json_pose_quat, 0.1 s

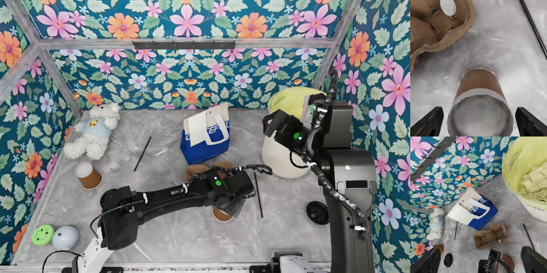R 293 -261 417, 81 23 -54, -13 -82 -55, 91. L 226 -135 89, 30 -17 -94, -50 -87 0, 84. Camera -113 -57 895, 62 -1 -78, -1 -100 0
{"right": {"position": [0.293, -0.261, 0.417], "rotation": [0.229, -0.856, 0.188, -0.423], "gripper": 0.091}, "left": {"position": [0.226, -0.135, 0.089], "rotation": [0.044, 0.952, -0.254, 0.167], "gripper": 0.084}}

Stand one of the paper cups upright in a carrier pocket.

{"left": {"gripper": 0.079}}
